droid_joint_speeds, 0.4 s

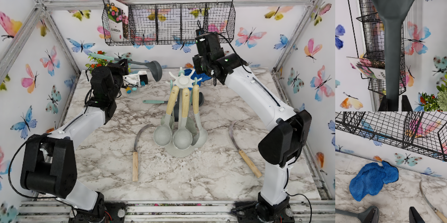R joints 28 114 116 -39 28 -1, 512 -111 301, 84 -6 -54, 12 -95 28, 37. L joints -11 91 60 29 1 92, 497 206 299, 98 -21 -5, -4 6 -100, 13. Camera -106 31 835, 56 1 -83, 0 -100 -2

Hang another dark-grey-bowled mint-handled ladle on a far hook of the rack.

[0.00, 0.00, 0.00, 0.00, 0.00, 0.00, 0.59, -0.06, 0.05, 0.21, 0.13, 0.22, 0.26, 1.00]
